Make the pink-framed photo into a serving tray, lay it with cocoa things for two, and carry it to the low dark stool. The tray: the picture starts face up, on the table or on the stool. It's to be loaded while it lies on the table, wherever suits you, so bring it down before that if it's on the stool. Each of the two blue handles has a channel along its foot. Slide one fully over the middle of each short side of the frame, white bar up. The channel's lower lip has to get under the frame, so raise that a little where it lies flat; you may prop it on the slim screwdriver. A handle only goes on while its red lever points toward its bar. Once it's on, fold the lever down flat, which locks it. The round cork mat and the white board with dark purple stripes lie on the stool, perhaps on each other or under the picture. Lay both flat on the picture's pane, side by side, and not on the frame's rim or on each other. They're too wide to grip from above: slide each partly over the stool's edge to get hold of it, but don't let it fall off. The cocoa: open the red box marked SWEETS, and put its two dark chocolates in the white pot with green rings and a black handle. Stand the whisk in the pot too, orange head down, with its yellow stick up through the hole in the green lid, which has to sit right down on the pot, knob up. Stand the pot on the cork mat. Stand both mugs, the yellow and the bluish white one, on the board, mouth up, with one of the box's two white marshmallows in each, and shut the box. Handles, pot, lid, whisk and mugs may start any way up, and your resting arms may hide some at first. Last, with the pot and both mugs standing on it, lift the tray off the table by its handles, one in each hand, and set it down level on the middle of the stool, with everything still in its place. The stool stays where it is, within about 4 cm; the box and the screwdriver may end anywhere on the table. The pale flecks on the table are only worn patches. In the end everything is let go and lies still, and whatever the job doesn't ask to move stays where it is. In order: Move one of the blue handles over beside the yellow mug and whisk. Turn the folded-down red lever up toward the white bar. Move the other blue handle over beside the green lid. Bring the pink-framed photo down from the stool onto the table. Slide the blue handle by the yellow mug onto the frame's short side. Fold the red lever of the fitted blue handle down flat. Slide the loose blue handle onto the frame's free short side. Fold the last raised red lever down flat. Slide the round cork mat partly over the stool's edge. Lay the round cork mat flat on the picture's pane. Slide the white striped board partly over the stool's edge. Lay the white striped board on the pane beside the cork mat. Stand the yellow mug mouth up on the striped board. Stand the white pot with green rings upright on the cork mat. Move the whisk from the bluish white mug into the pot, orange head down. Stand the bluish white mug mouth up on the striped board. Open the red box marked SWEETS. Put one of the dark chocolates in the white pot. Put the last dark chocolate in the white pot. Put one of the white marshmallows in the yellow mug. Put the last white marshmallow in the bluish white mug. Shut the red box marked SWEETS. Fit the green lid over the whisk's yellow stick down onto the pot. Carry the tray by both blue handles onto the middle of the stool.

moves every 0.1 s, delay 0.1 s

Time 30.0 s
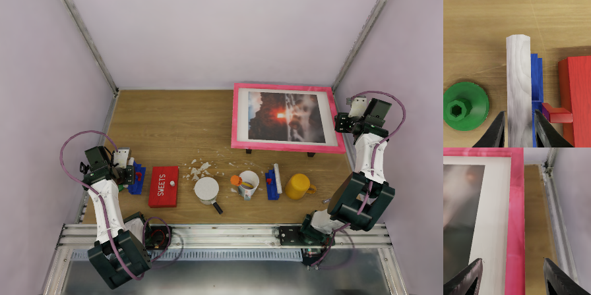C560 R617687387499558581600506497041 L412715348502588547600499497016

R500502498
R500502498
R500502498
R500502498
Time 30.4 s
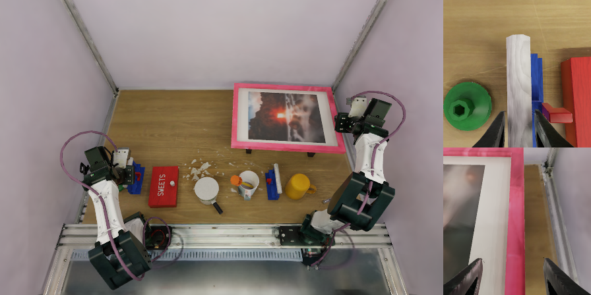C560 R617687387499558581600506497041 L411715348501588548600500498016

R500502498
R500502498 L500502501
R500502498 L499502502501500501490
R500502498 L499507502
R500502499 L499512502
R500502499 L500515501
L500515501500500500490
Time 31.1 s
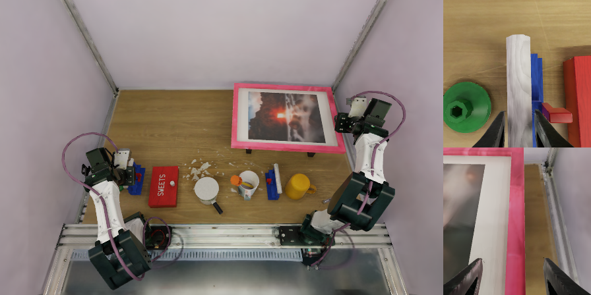C560 R617688387499559581600506497041 L411718348501588548600500498016

L500511501
L500507501
L499503502
L500501501
